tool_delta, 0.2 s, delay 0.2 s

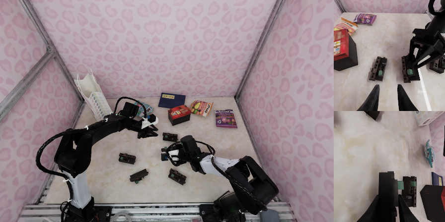R 12 822 405, -61 64 47, -3 -61 79, 30. L -69 752 484, 84 54 0, 1 -2 -100, 31. Camera 880, -1 76 65, 100 1 0

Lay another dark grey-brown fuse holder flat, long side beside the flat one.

R498506509491503497470 L500500500500500500501
